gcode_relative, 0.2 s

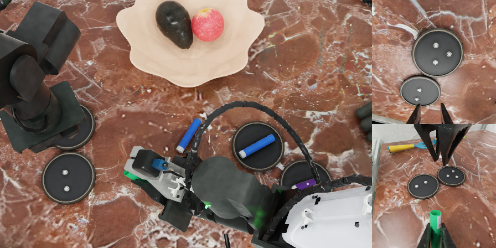R 161 77 62, 33 84 -43, 93 -37 1, 14. L 224 202 77, 0 -1 -100, 48 -88 1, 24. Camera 4 2 718, 35 1 -94, 1 -100 -1

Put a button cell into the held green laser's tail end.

T1 G91 G1 X-0.1 Y0.1 Z0.9 A0.0 B-0.2 C-0.2 S7.1
T2 G91 G1 X-26.1 Y4.9 Z-6.5 A0.1 B0.2 C13.9 S23.5
